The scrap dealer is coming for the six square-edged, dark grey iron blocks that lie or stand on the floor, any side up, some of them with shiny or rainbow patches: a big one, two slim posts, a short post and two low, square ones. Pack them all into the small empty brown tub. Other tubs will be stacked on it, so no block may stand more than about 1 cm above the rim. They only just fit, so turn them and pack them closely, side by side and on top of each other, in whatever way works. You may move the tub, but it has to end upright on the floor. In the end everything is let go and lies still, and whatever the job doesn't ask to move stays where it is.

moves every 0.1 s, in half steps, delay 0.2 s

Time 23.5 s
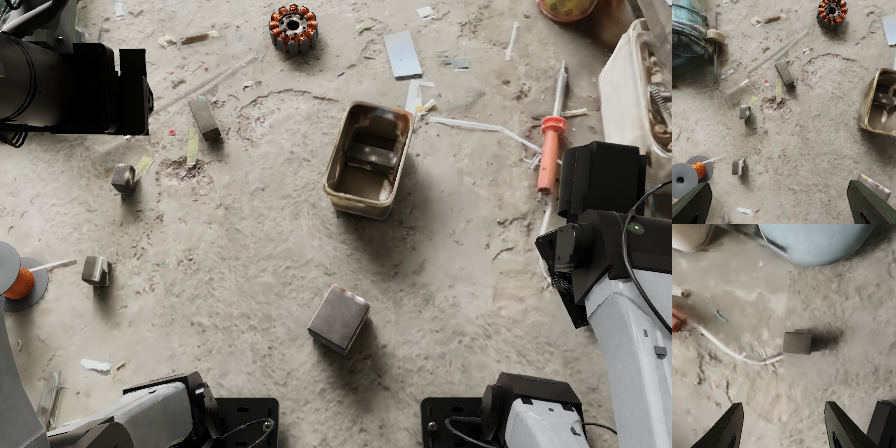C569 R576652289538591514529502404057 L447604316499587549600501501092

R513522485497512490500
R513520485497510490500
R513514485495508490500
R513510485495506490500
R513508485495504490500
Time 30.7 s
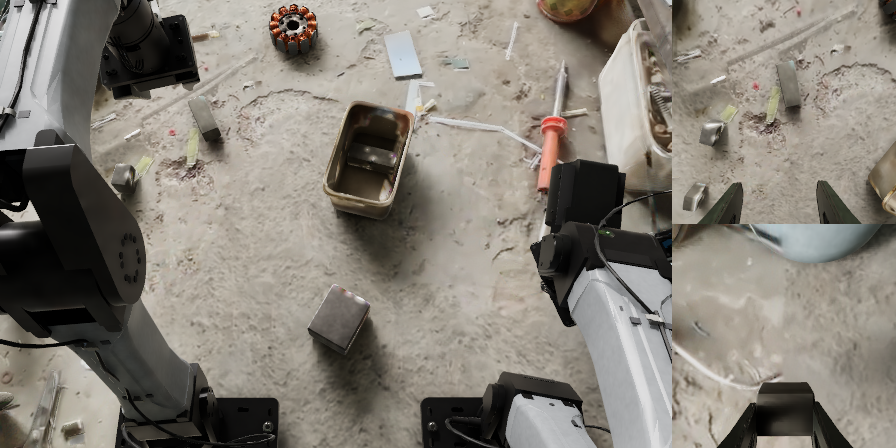C569 R579662290542590513528500404036 L450639345495598519597500526051

R471460520506496496490 L501538536490486499500
R461456519502492494490 L503526536492486499500
R450446528502488496490 L503530544492484497500
R468460524504494496490 L504532530492488499500
R466476533502492496490 L506530524492488497500
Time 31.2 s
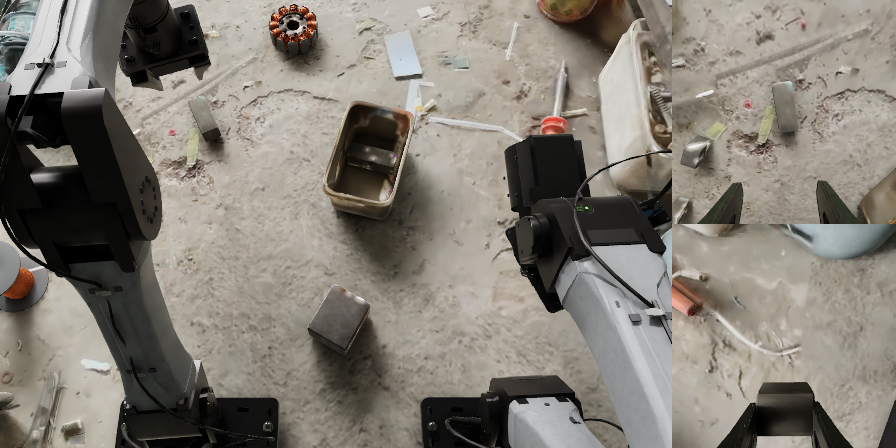C569 R570654293541590516536500407036 L450647353496599512595500532051

R459486541498486494490 L506524522492486495500
R463492541498486494490 L506518524494488496500
R461496545500486494490 L505526516494488494500
R458500553500482494490 L505530508494488494500
R465500549502484494490 L504524506494490494500
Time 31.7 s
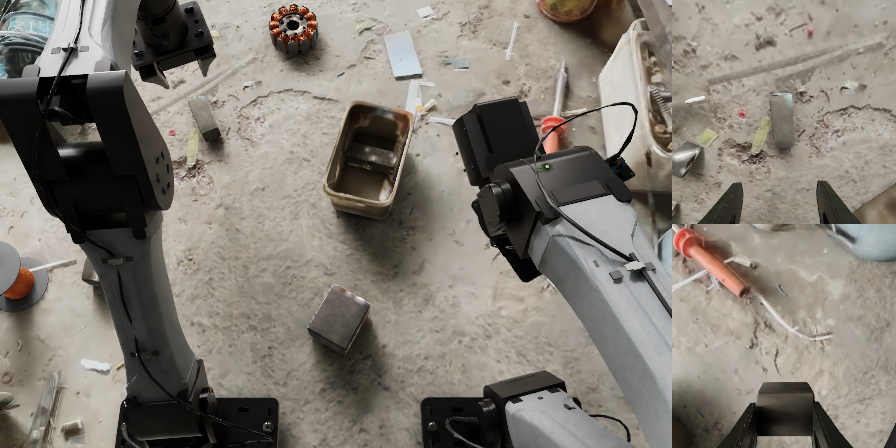C569 R559647302538590522547501412036 L450653359496600505592502540051

R464502551500482494490 L504524504494492496500
R460502555500478494490 L504524506496494496500
R464502551500480494490 L502520504
R461502549497476492490 L502516502
R456504553497474492490 L502514502
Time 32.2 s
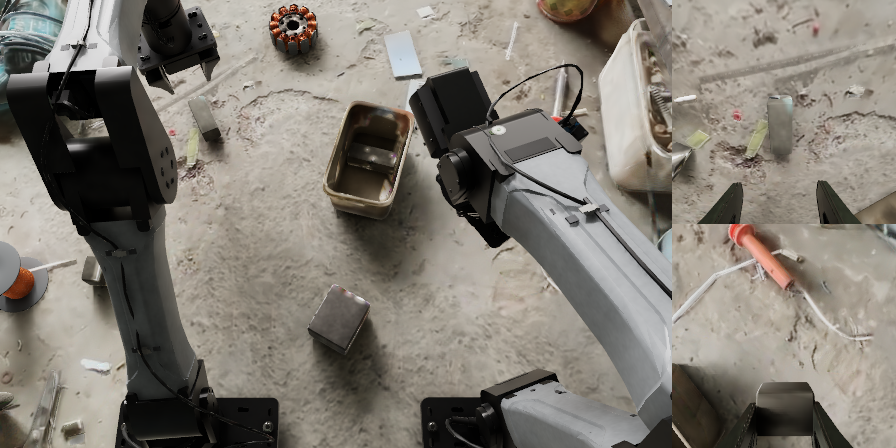C569 R551647312536589527556503417036 L450656359497600502590502543051

R459504549498476494490 L502514502
R459506549496476494490 L502514502
R454504555496474494490 L502514502
R457506549498476494490 L502512502
R453508550498474496490 L500504502
